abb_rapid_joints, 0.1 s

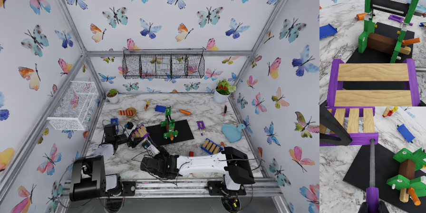R joints 83 104 73 -28 52 22, 182 91 146, 82 22 -53, 48 -77 43, 13. L joints 7 76 25 8 61 31, 282 195 115, 46 -82 -34, -84 -53 12, 83. Camera -117 68 881, 63 0 -78, -1 -100 0
T_ROB_R: MoveAbsJ [82.7,104.4,73.4,-28.1,52.2,22.0], vmax, fine, tool0;
T_ROB_R: g_MoveTo 12.9;
T_ROB_L: MoveAbsJ [6.9,75.5,24.7,7.8,60.9,31.5], vmax, fine, tool0;
T_ROB_L: g_MoveTo 82.8;

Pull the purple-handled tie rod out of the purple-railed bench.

T_ROB_R: MoveAbsJ [85.8,101.1,70.5,-32.0,53.2,26.4], vmax, fine, tool0;
T_ROB_R: g_MoveTo 0.0;
T_ROB_L: MoveAbsJ [6.2,75.6,24.7,9.2,62.0,33.1], vmax, fine, tool0;
T_ROB_L: g_MoveTo 42.2;
